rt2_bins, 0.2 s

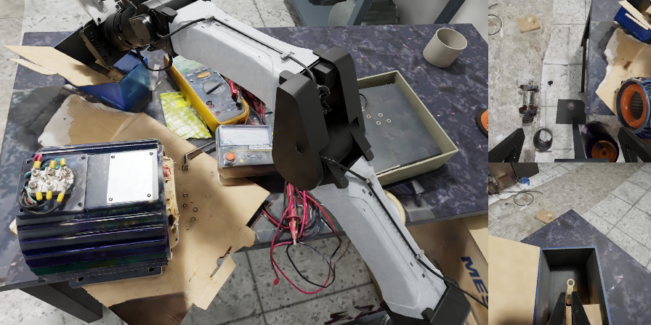R 581 80 111, 57 55 -61, 70 -72 1, 7. L 278 342 303, 47 -1 -89, -1 -100 0, 95. Camera 37 7 555, 47 -24 -85, -26 -96 13

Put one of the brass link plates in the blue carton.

0 128 129 116 127 131 129 246 128 128 128 128 128 128 0
